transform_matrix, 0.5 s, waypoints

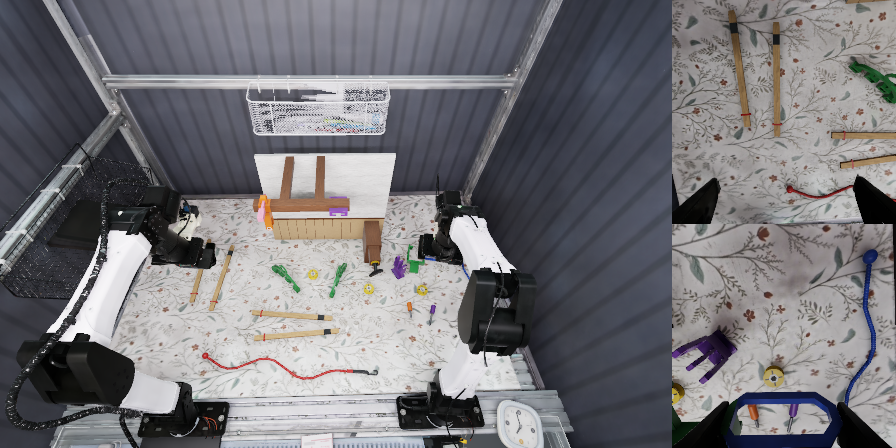R 364 -352 129, 20 -7 -98, -23 -97 3, 71. L 310 293 228, 30 -3 -95, -9 -100 0, 91. Camera -131 -53 891, 64 -2 -77, -2 -100 0
right matrix: 0.952 -0.229 0.202 0.364 -0.218 -0.973 -0.074 -0.352 0.213 0.026 -0.977 0.129; gripper: 0.071
left matrix: 0.949 -0.094 0.301 0.310 -0.090 -0.996 -0.029 0.293 0.302 0.001 -0.953 0.228; gripper: 0.091

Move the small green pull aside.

right matrix: 0.883 -0.439 0.165 0.476 -0.429 -0.899 -0.090 -0.395 0.188 0.009 -0.982 0.073; gripper: 0.030
left matrix: 0.949 -0.095 0.300 0.310 -0.090 -0.996 -0.029 0.293 0.301 0.001 -0.954 0.228
